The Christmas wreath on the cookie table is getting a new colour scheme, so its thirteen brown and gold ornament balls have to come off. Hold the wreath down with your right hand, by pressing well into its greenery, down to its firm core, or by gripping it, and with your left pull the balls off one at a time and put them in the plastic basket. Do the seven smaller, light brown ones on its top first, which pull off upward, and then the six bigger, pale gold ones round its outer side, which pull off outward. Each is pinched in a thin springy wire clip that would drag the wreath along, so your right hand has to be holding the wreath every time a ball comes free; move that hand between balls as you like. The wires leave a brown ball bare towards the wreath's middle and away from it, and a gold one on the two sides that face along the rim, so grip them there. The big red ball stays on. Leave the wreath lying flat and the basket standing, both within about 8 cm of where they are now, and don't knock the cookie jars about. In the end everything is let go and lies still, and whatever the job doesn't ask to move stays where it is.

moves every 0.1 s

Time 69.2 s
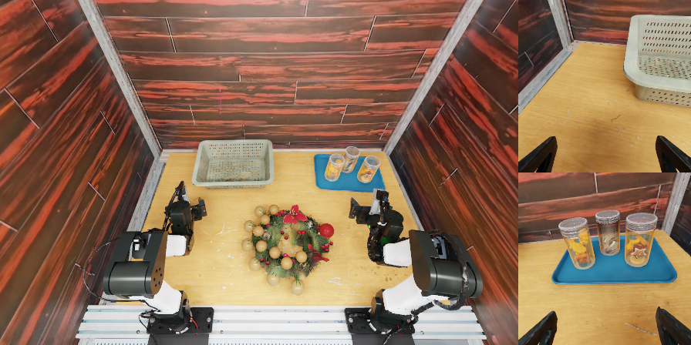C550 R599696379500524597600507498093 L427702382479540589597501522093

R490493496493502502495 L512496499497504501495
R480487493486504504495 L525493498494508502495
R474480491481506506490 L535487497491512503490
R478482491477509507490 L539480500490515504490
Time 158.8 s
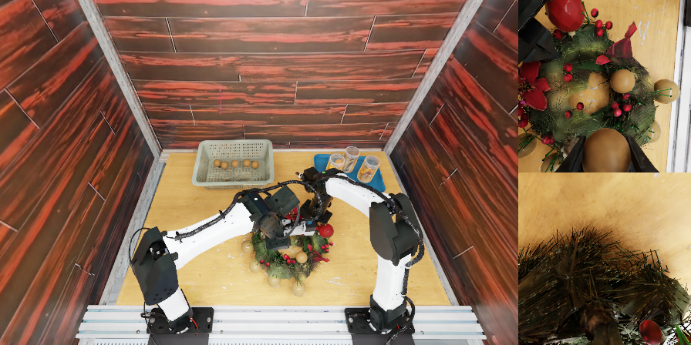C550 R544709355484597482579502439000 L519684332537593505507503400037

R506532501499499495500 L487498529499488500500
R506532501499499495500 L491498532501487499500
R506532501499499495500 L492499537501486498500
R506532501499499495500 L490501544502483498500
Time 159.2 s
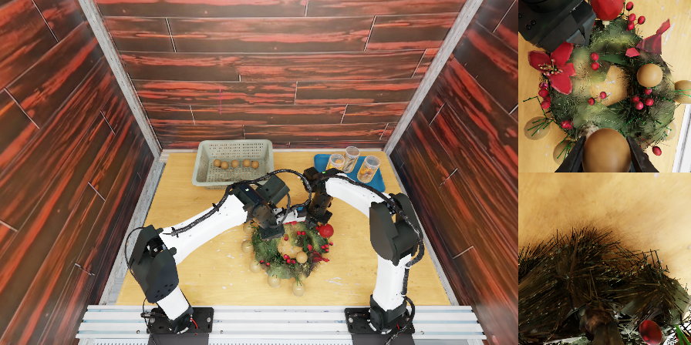C550 R544709355484597482579502439000 L514683341538592511520503402037

R506532501499499495500 L490503551502481497500
R506532501499499495500 L491505552503480497500
R506532501499499495500 L492506549503481497500
R506532501499499495500 L492505550503481497500
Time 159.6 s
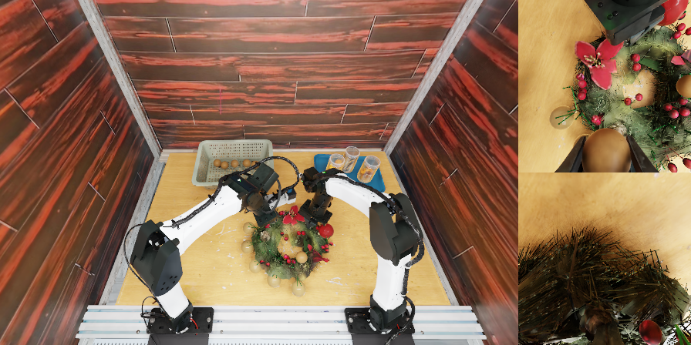C550 R544709355484597482579502439000 L510683354538590519538503407037

R506532501499499495500 L492503552503480496500
R506532501499499495500 L493503550503481497500
R506532501499499495500 L491504551504480497500
R506532501499499495500 L491504551504479497500
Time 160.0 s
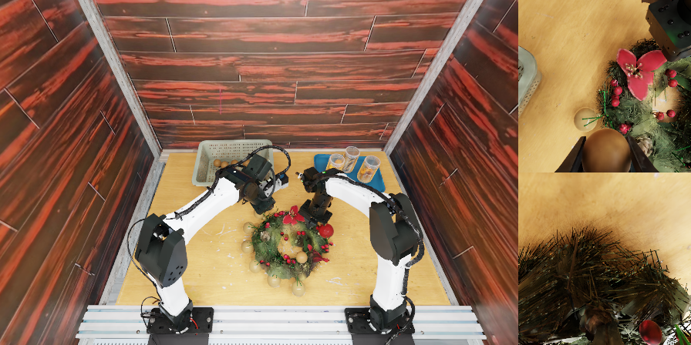C550 R544709355484597482579502439000 L506683367537589528553504415037

R506532501499499495500 L491504548503480497500
R506532501499499495500 L490504551503479497500
R506532501499499495500 L489504553504479496500
R506532501499499495500 L489505550504480497500
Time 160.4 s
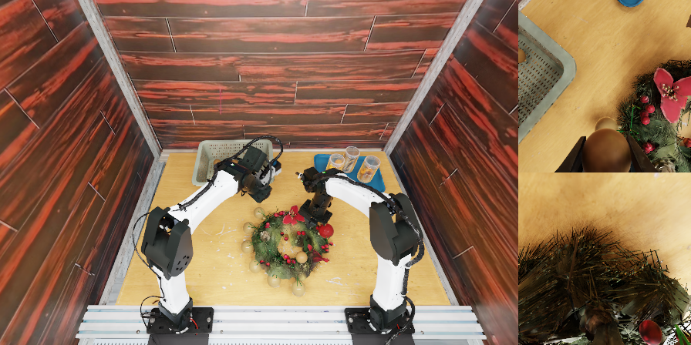C550 R544709355484597482579502439000 L503683379535586536568503426037

R506532501499499495500 L487505551504480497500
R506532501499499495500 L487505552503479497500
R506532501499499495500 L488505551503480497500
R506532501499499495500 L486506553503479497500
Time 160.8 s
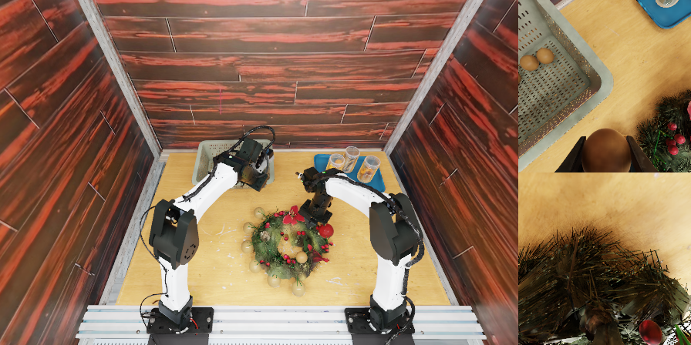C550 R544709355484597482579502439000 L500682392531584544579502439037

R506532501499499495500 L485508553503479497500
R506532501499499495500 L485508553503479497500
R506532501499499495500 L484513553503479497500
R506532501499499495500 L485517553503479497500
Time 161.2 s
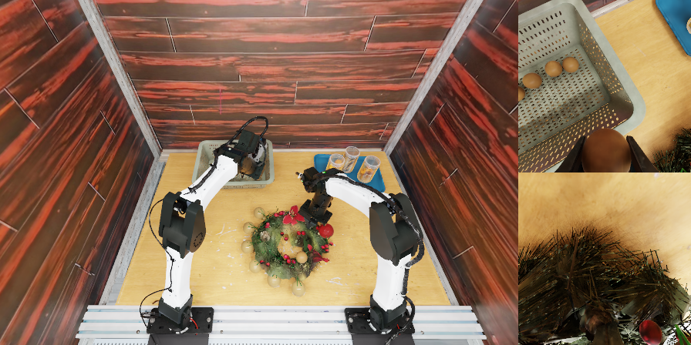C550 R544709355484597482579502439000 L496683406526582551589500454037

R506532501499499495500 L485521553503480498500
R506532501499499495500 L488519542503484499500
R506532501499499495500 L490526538503485499500
R506532501499499495500 L493531537503485498500
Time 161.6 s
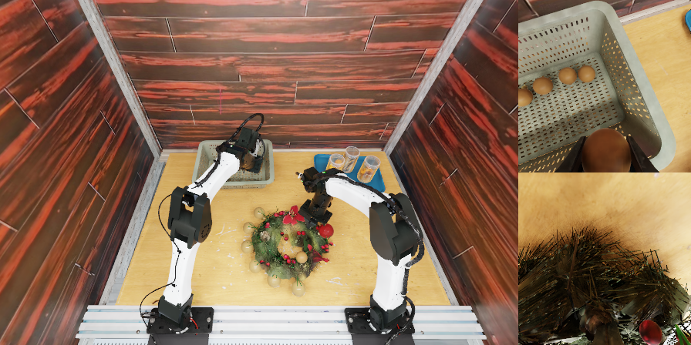C550 R544709355484597482579502439000 L494688417521581555594499466038

R506532501499499495500 L494537542503483498500
R506532501499499495500 L493532535503486499500
R506532501499499495500 L493536531502488499500
R506532501499499495500 L495537529503490500500
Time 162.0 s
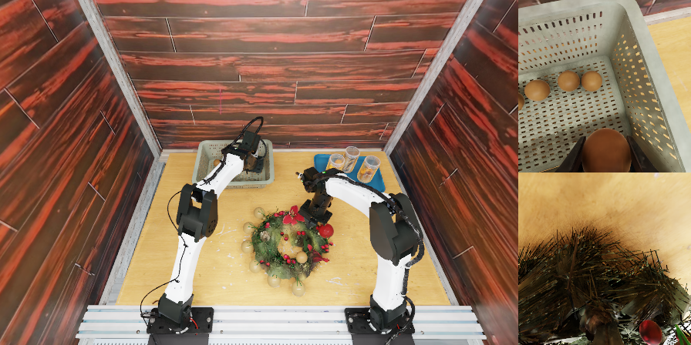C550 R544709355484597482579502439000 L494697424517581557597497476038

R506532501499499495500 L497538531504491499500
R506532501499499495500 L497536526503493500500
R506532501499499495500 L496533522502494500500
R506532501499499495500 L496526522503495501500
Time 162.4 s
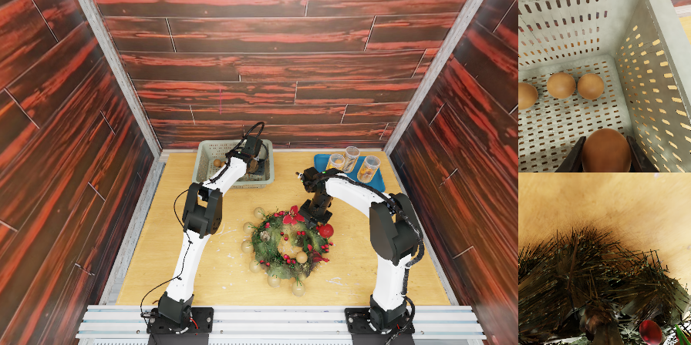C550 R544709355484597482579502439000 L495706428516581557598496478037

R506532501499499495500 L496522522504495500500
R506532501499499495500 L495523520503495501500
R506532501499499495500 L494522517502495501500
R506532501499499495500 L494521516502496501500
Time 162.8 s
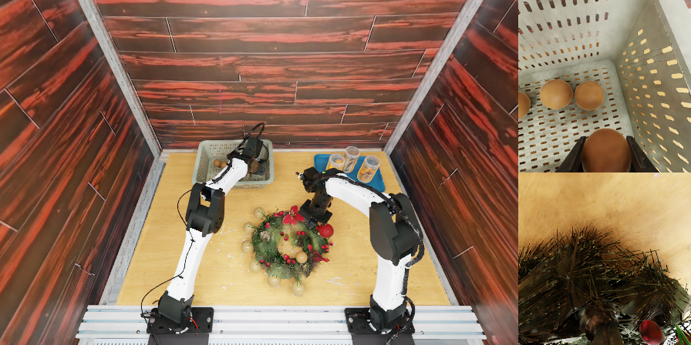C550 R544709355484597482579502439000 L496709431516580558598496479038

R506532501499499495500 L493520514502496501500
R506532501499499495500 L493520514502496501500
R506532501499499495500 L494521514502496501500
R506532501499499495500 L495522514501496501500
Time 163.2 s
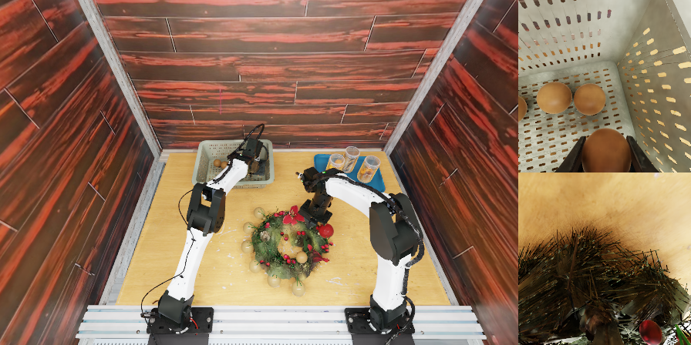C550 R544709355484597482579502439000 L496711432516579559598496479038

R506532501499499495500 L495520512501496502500
R506532501499499495500 L494517511501496502500
R506532501499499495500 L493515508501496502500
R506532501499499495500 L493515507501496502500
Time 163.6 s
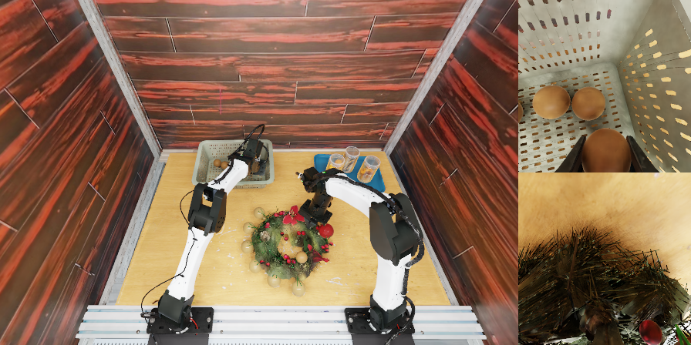C550 R544709355484597482579502439000 L496712434516579559598496479038

R506532501499499495500 L493515507501496502500
R506532501499499495500 L493515507501496502500
R506532501499499495500 L494515506500497501500
R506532501499499495500 L495511504
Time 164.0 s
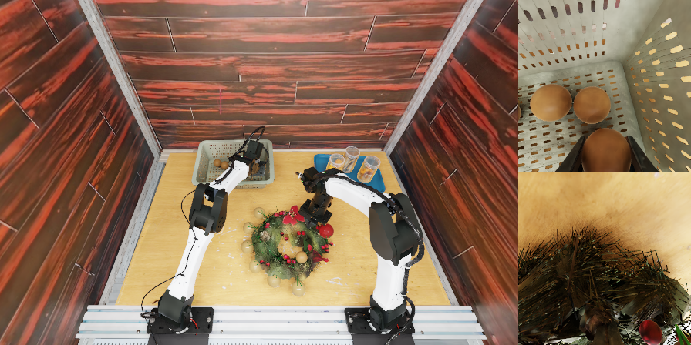C550 R544709355484597482579502439000 L495716434513580559598497482038

R506532501499499495500 L496503504
R506532501499499495500 L499495503
R506532501499499495500 L501493503
R506532501499499495500 L502496501
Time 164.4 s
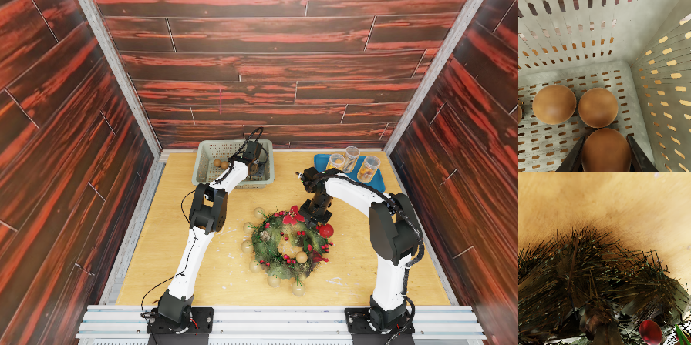C550 R544709355484597482579502439000 L494717435512579560598497483038

R506532501499499495500 L502497499
R506532501499499495500 L501498499
R506532501499499495500 L501498499
R506532501499499495500 L501498499
R506532501499499495500 L501498499
R506532501499499495500 L501498499
R506532501499499495500 L501498499
R506532501499499495500 L501498499
R506532501499499495500 L501498499
R506532501499499495500 L501499499
R506532501499499495500 L501498499
R506532501499499495500 L501499499
R506532501499499495500
R506532501499499495500 L501499499500500500514
R506532501499499495500 L501499499500500500510
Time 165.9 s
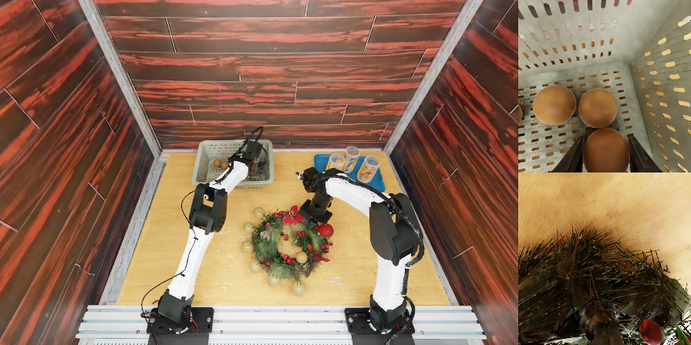C550 R544709355484597482579502439000 L494717436513579560598497483045

R506532501499499495500 L500499499500500500506
R506532501499499495500 L500499500
R506532501499499495500
R506532501499499495500
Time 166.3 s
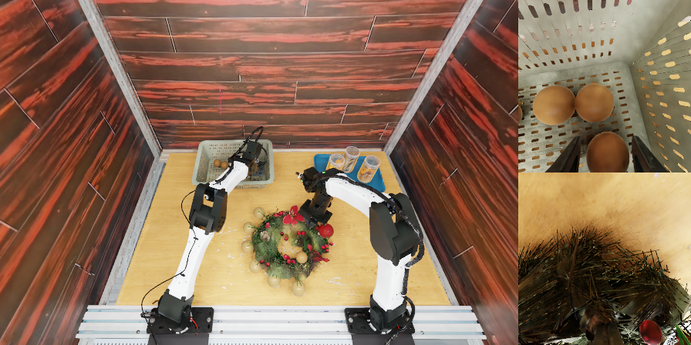C550 R544709355484597482579502439000 L494717436513579560598497483048

R506532501499499495500
R506532501499499495500 L499490496
R506532501499499495500 L498481492
R506532501499499495500 L496467486
R506532501499499495500 L496454482
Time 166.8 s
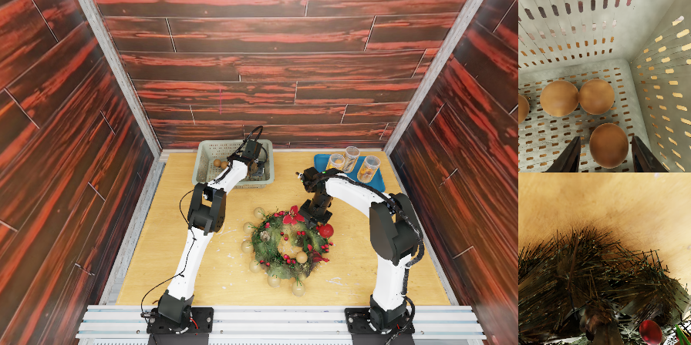C550 R544709355484597482579502439000 L493713433512580559598498483048

R506532501499499495500 L496441476500503501508
R506532501499499495500 L496436470499507502508
R506532501499499495500 L500445455497511503505
R506532501499499495500 L504457443494514504500
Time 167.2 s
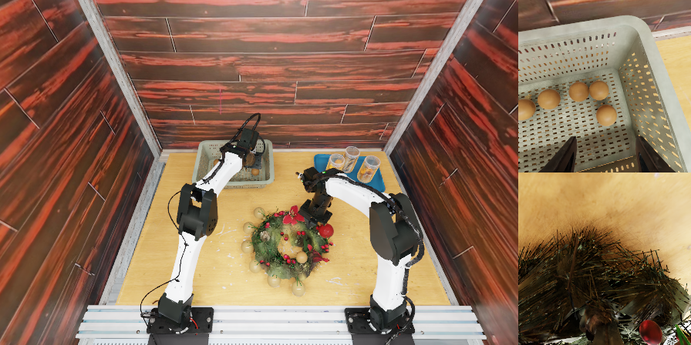C550 R544709355484597482579502439000 L492692425515578560598498478055

R506532501499499495500 L508478439493514505500
R506532501499499495500 L512490444494514505500
R506532501499499495500 L512499448494513505500
R506532501499499495500 L507503466495510504500
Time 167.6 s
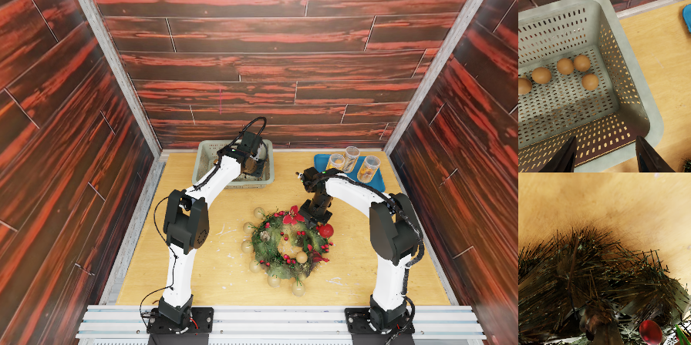C550 R544709355484597482579502439000 L495686408519582554594500466055

R506532501499499495500 L507502467496510503500
R506532501499499495500 L508501464497510503500
R506532501499499495500 L509502455497512504500
R506532501499499495500 L509497467499510502500
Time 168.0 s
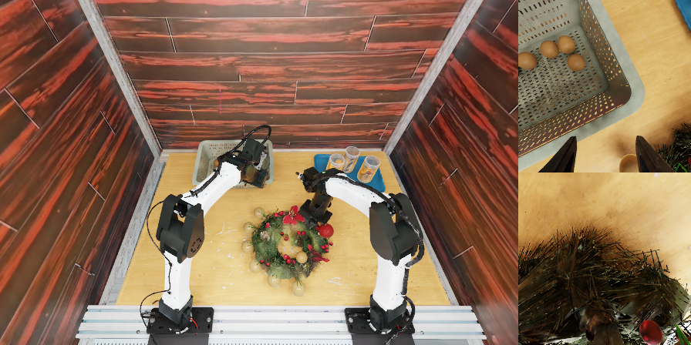C550 R544709355484597482579502439000 L497687397521585548591501458055

R506532501499499495500 L511496467499511502500
R506532501499499495500 L510499465498511502500
R506532500499499495500 L510503457497512504500
R506532501499499495500 L508502467497510503500
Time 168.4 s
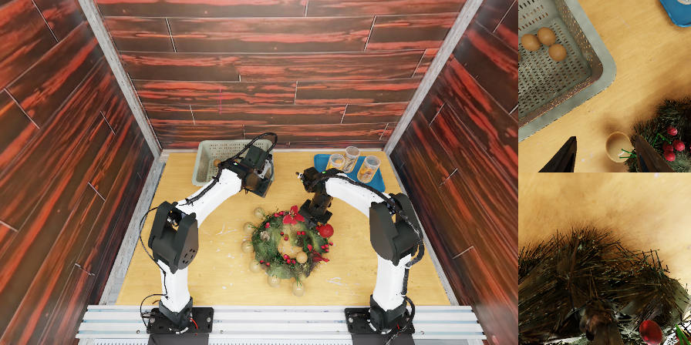C550 R544709355484597482579502439000 L501686386525586545586502449055

R506532500499499495500 L511500466497510503500
R506532501499499495500 L511502464497511503500
R506532501499499495500 L510505455496512504500
R506532501499499495500 L508504465496510504500
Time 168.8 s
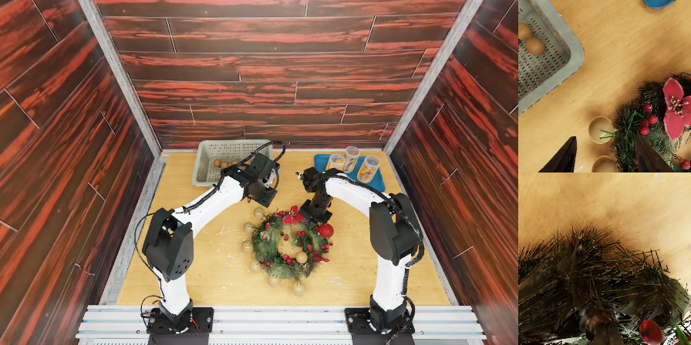C550 R544709355484597482579502439000 L505685375527587541580503440055

R506532500499499495500 L510502465496510503500
R506532501499499495500 L511504464496510504500
R506532501499499495500 L512505457495512505500
R506532501499499495500 L509504465496510504500
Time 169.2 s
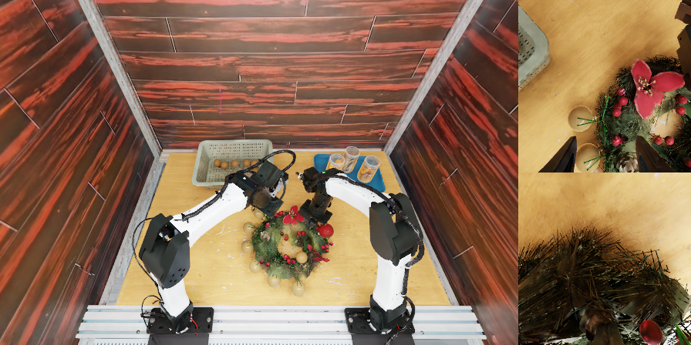C550 R544709355484597482579502439000 L510685364530589535573503432056

R506532501499499495500 L510504466496509504500
R506532501499499495500 L511505464496510504500
R506532501499499495500 L514506458495511505500
R506532501499499495500 L510506466496509504500
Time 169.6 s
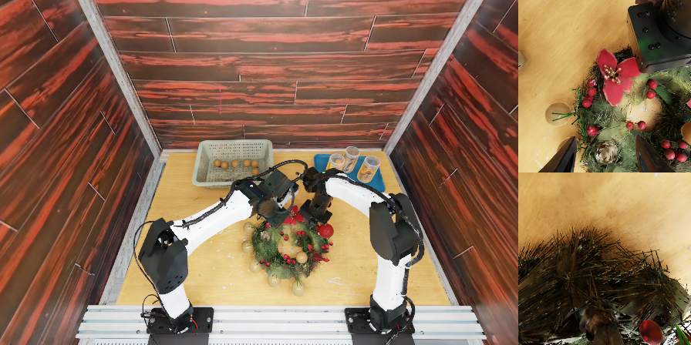C550 R544709355484597482579502439000 L516685354531590530565503424056

R506532501499499495500 L511505468496508504500
R506532501499499495500 L513505467496508504500
R506532501499499495500 L518504462496509505500
R506532501499499495500 L514503470497507504500
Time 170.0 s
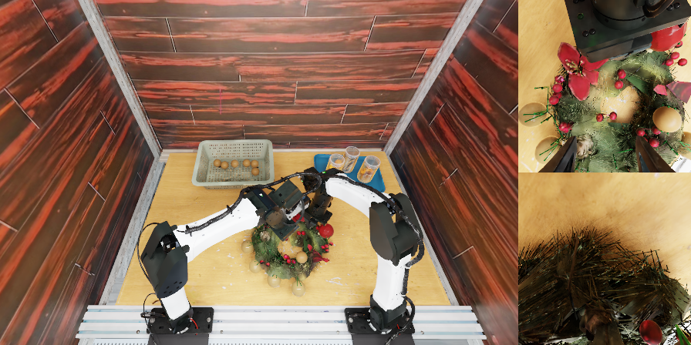C550 R544709355484597482579502439000 L522685343532592524556502417056

R506532501499499495500 L516503473497506504500
R506532501499499495500 L518506474497505504500
R506532501499499495500 L523508470496506505500
R506532501499499495500 L518512476497504505500
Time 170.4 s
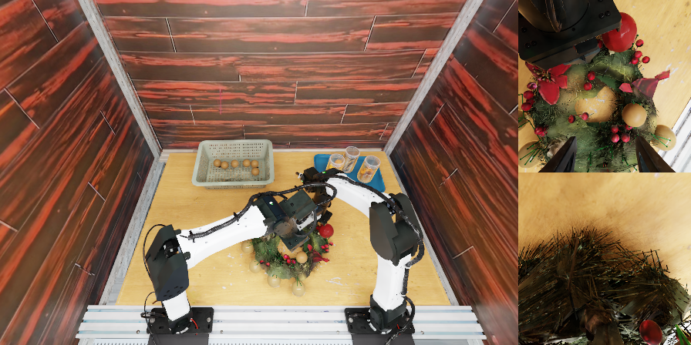C550 R544709355484597482579502439000 L529683334534592520549501413056

R506532501499499495500 L514525480496504506500
R506532501499499495500 L512534481497504506500
R506532501499499495500 L514539480497504506500
R506532501499499495500 L511536483497503506500
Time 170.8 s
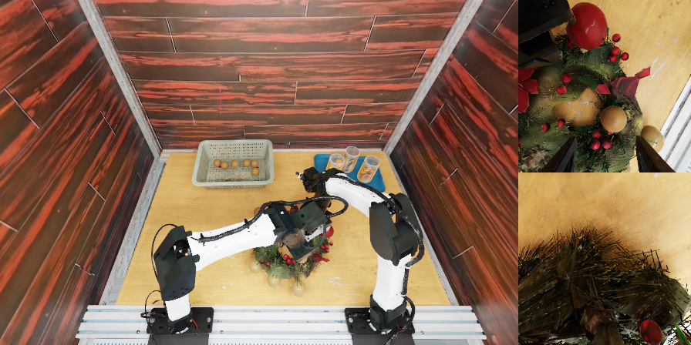C550 R544709355484597482579502439000 L533689327532593516544500410056

R506532501499499495500 L507536491498502505500
R506532501499499495500 L502534500499500503500
R506532501499499495500 L499535502499499503500
R506532501499499495500 L500534502499499503500
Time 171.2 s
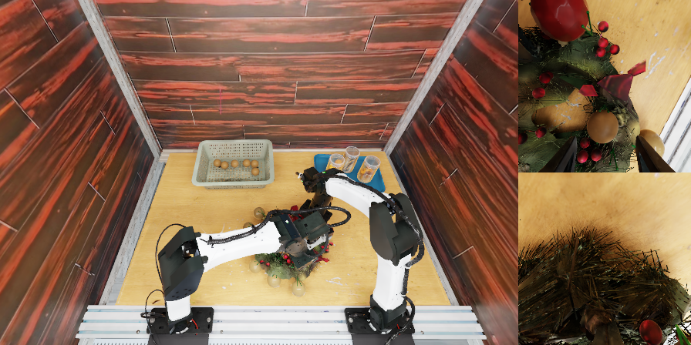C550 R544709355484597482579502439000 L534695324532594515543500410056

R506532501499499495500 L501529503499499503500
R506532501499499495500 L501527503
R506532501499499495500 L500525502499499503500
R506532501499499495500 L498526501499499503500
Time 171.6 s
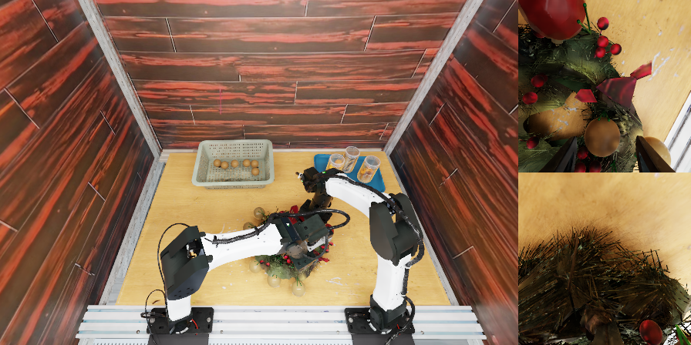C550 R544709355484597482579502439000 L535699325532593515543500410056

R506532501499499495500 L498526501499500504500
R506532501499499495500 L498526501499500504500
R506532501499499495500 L498523501499500504500
R506532500499499495500 L497520501499500504500
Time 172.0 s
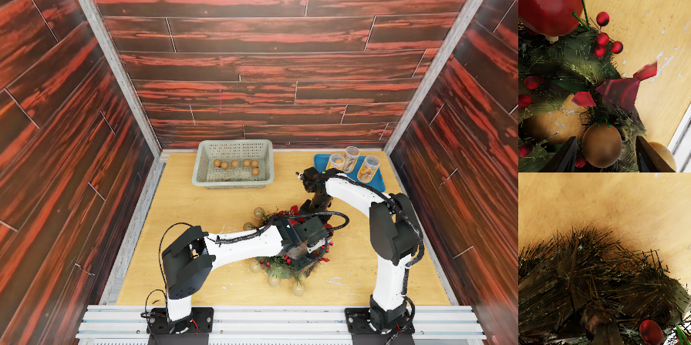C550 R544709355484597482579502439000 L536701325532593515543500410056

R506532501499499495500 L496518500499500504500
R506532501499499495500 L496517500499500504500
R506532501499499495500 L496517500499500504500
R506532500499499495500 L496517500499500504500
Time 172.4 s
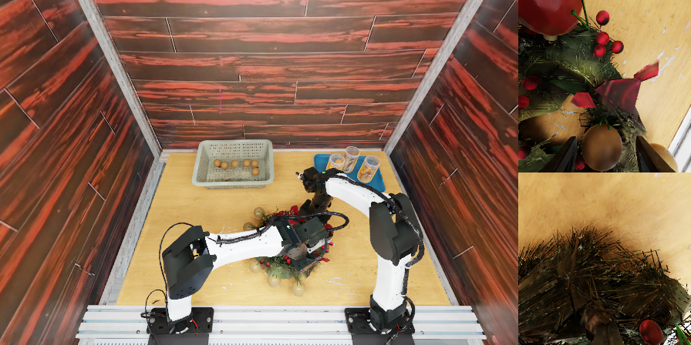C550 R544709355484597482579502439000 L536703325532594515543500410056

R506532501499499495500 L496515500499500504500
R506532501499499495500 L497510500
R506532501499499495500 L498503501
R506532501499499495500
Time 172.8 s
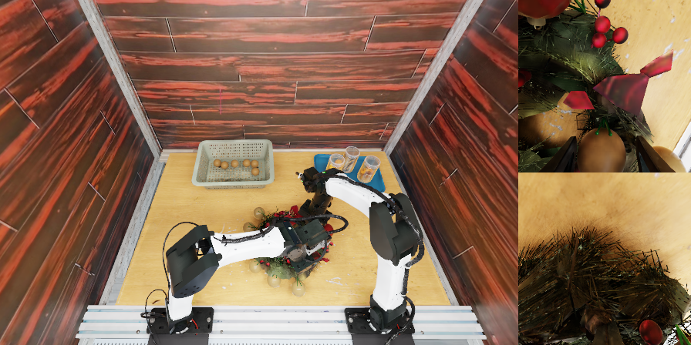C550 R544709355484597482579502439000 L535706325529595514543500410056

R506532500499499495500
R506532501499499495500
R506532500499499495500 L500499501500499500495
R506532501499499495500 L500499501500500500495
R506532501499499495500 L500499501500500500490
R506532501499499495500 L500499501500500500490
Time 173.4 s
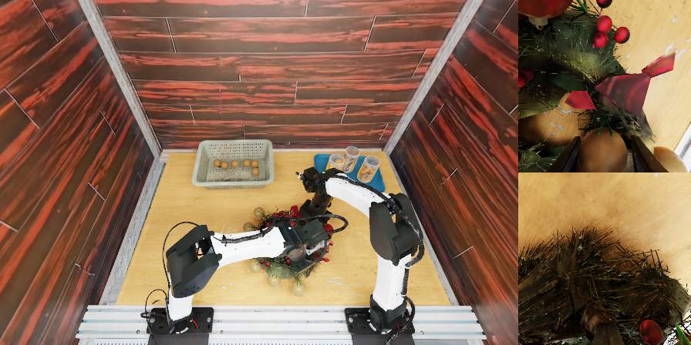C550 R544709355484597482579502439000 L535706325529595514543500410046

R506532501499499495500 L500499500500500500490
R506532501499499495500 L500499500500500500490
R506532500499499495500 L501499499499500500490
R506532501499499495500 L501499498499500500490
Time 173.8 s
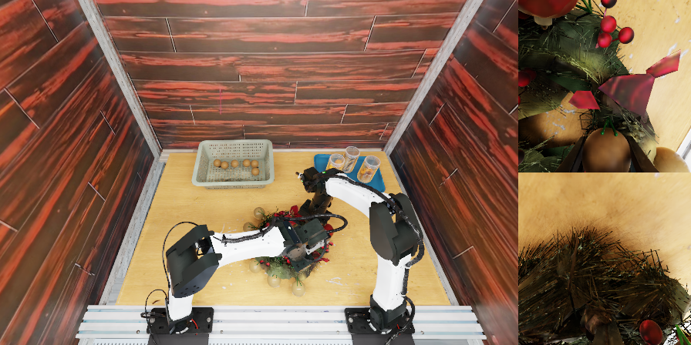C550 R544709355484597482579502439000 L534706326529595515543501410038

R506532501499499495500 L501499498499500500495
R506532501499499495500 L501499498499500500495
R506532501499499495500 L501490498499500500495
R506532500499499495500 L501481499500500500505
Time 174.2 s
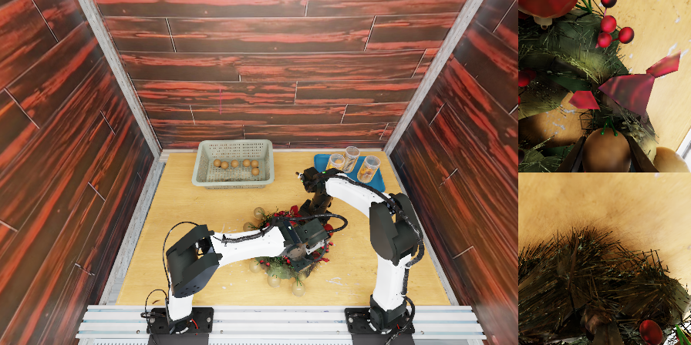C550 R544709355484597482579502439000 L534706326528595515543501410038

R506532500499499495500 L500467500
R506532501499499495500 L499453501501499499500
R507532501499499495500 L491442511502495498500
R507532501499499495500 L483437521503492497500
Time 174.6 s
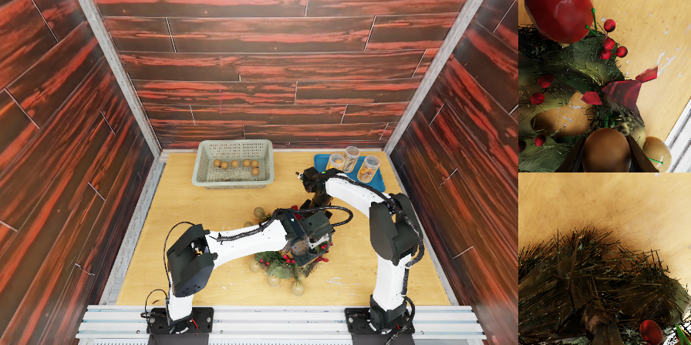C550 R544709355484597482579502438000 L535695327528595515545501410038

R507532500499499495500 L469452529503490499500
R507532501499499495500 L463466533503489500500
R507532501499499495500 L461479532503490501500
R507532501499499495500 L472486522503493501500
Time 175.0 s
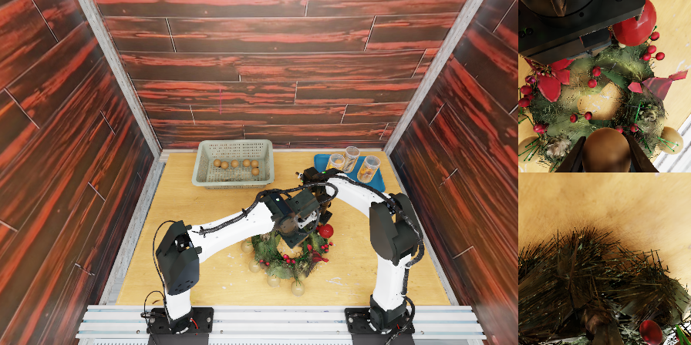C550 R544709355484597482579502438000 L526687338526595519555502417038

R507532501499499495500 L474488522504494500500
R507532500499499495500 L473489525505493500500
R507532501499499495500 L468490531505492500500
R507532501499499495500 L473490526505493500500
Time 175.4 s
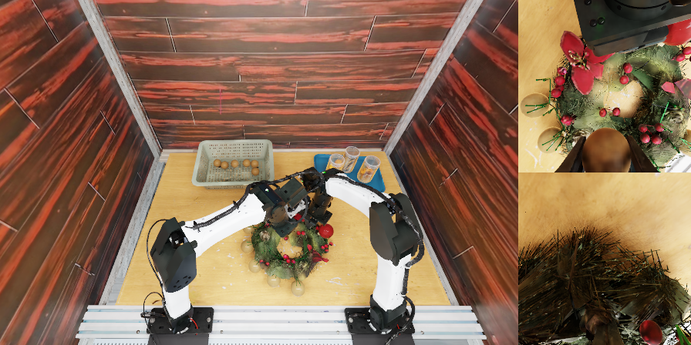C550 R544709355484597482579502438000 L518686347523595523562504422038

R507532501499499495500 L474491526505493500500
R507532501499499495500 L473491526506492500500
R507532501499499495500 L470491531506491499500
R507532500499499495500 L474490527506492499500
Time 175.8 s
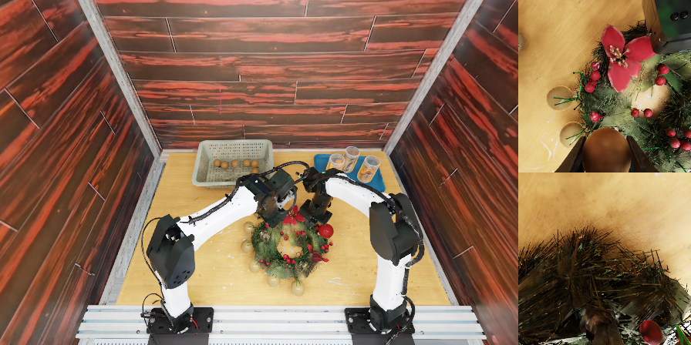C550 R544709355484597482579502438000 L510687356519595526569506428038

R507532501499499495500 L476489528507492499500
R507532501499499495500 L476489529508492499500
R507532501499499495500 L472489534508490499500
R507532501499499495500 L477489529507492499500
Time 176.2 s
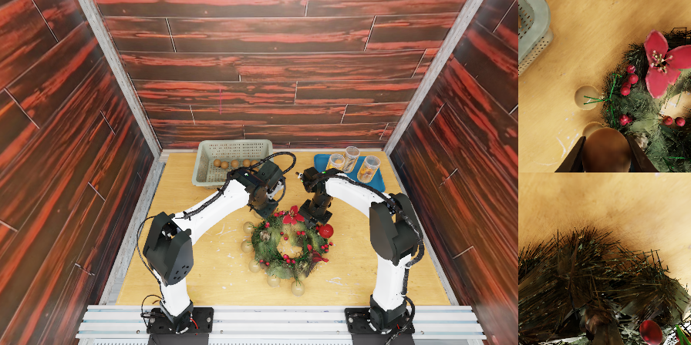C550 R544709355484597482579502438000 L502686364516594530576508435038

R507532501499499495500 L477490529507492499500
R507532501499499495500 L478491531507491500500
R507532500499499495500 L475491537508490500500
R507532501499499495500 L479491533507491500500
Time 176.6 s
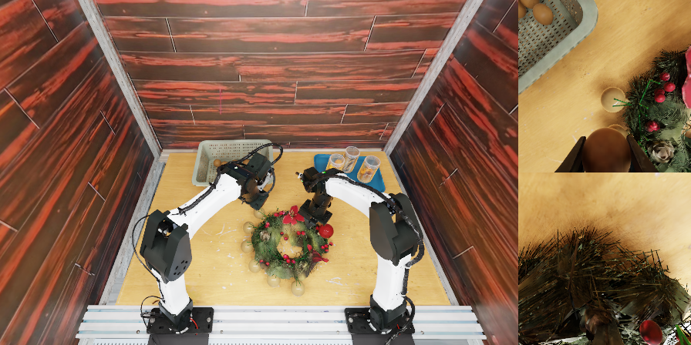C550 R544709355484597482579502438000 L494685372512593535582510444038

R507532500499499495500 L479494534507491500500
R507532501499499495500 L479496535507491501500
R507532501499499495500 L474496540507489501500
R507532500499499495500 L479495534506491501500
